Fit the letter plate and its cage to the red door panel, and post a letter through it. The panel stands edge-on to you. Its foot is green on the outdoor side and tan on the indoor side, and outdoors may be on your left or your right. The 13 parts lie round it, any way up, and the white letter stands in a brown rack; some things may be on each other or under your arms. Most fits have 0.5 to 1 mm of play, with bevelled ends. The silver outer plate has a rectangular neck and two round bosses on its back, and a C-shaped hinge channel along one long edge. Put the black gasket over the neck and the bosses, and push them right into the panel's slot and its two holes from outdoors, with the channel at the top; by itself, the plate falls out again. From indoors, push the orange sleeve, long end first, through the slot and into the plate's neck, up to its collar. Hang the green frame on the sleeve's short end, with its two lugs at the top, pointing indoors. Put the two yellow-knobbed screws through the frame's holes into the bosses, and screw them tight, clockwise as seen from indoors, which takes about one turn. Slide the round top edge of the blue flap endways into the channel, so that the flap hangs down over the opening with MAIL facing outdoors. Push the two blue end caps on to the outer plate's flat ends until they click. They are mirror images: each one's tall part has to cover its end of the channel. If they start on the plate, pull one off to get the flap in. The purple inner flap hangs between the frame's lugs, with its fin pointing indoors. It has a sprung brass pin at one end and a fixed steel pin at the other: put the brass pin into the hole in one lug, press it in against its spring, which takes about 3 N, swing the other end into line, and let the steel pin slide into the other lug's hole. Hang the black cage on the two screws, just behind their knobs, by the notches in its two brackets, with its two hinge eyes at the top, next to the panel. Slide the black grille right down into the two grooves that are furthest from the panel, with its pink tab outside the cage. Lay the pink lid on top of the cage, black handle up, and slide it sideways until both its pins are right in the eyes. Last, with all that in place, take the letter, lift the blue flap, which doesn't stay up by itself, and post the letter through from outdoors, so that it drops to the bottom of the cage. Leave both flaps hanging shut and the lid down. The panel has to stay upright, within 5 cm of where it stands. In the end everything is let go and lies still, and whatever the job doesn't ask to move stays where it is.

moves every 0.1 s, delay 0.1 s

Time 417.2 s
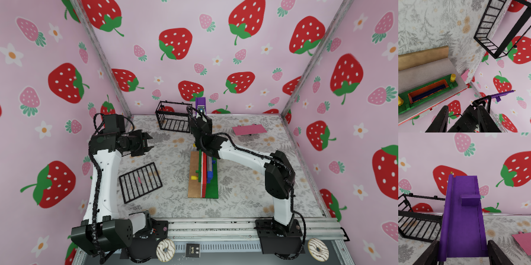C551 R498644391499519598600499501054 L445644351540573555483447583033

R483478476509506509490 L501503494496501500500
R484480474509506510490 L501503494497501499500
R481481469509505511490 L502503494497501499500
R488483477508505510490 L502503494497501499500
R486486473507504510490 L502503494497501499500
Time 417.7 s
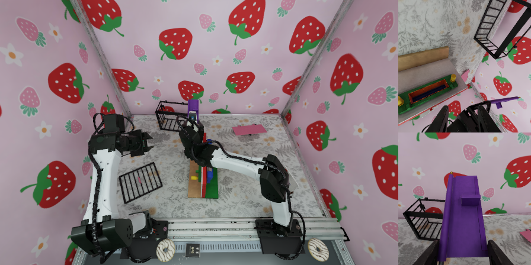C551 R488641380499511599600504500054 L445644351540573555483447583033

R487490471507504511490 L502503494497501499500
R484494466507503511490 L502503494497501499500
R489496474505503509490 L502503494497501499500
R488503471504502507490 L502503494497501499500
R489508470504501507490 L502503495497501499500
